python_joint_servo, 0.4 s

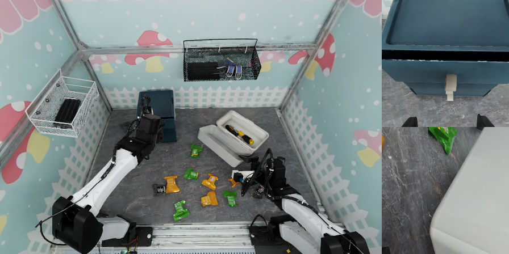R joints 8 54 15 8 -28 -78, 270 -190 101, 68 55 -48, 62 -10 78, 89. L joints -25 76 67 -30 -24 -17, 381 212 243, 81 9 -58, 10 -99 -1, 47. Camera -119 45 883, 63 0 -78, -1 -100 0
right.servo_j([0.138, 0.950, 0.255, 0.134, -0.485, -1.362])
right.gripper.move(0.089)
left.servo_j([-0.431, 1.332, 1.164, -0.517, -0.422, -0.300])
left.gripper.move(0.047)

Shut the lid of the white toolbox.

right.servo_j([0.236, 1.257, 0.266, 0.528, -0.349, -1.253])
right.gripper.move(0.090)
left.gripper.move(0.046)
